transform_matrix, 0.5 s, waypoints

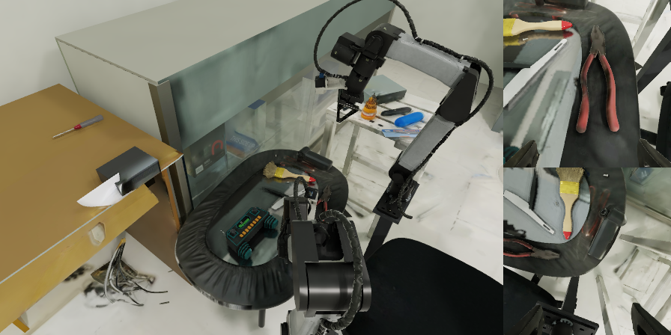R 245 -282 261, 23 11 -97, 42 -91 0, 72. L 168 6 67, 20 -80 -57, -97 -26 2, 79. Camera -56 551 795, 46 -58 -67, -79 -61 0
right matrix: 0.876 0.425 0.227 0.245 0.411 -0.905 0.108 -0.282 0.251 -0.001 -0.968 0.261; gripper: 0.072
left matrix: 0.159 -0.967 0.201 0.168 -0.545 -0.256 -0.798 0.006 0.823 0.017 -0.568 0.067; gripper: 0.079

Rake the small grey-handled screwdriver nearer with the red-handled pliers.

right matrix: 0.880 0.395 0.262 0.247 0.378 -0.919 0.115 -0.284 0.286 -0.002 -0.958 0.271
left matrix: 0.126 -0.976 0.178 0.163 -0.526 -0.217 -0.822 -0.001 0.841 0.010 -0.541 0.070; gripper: 0.078
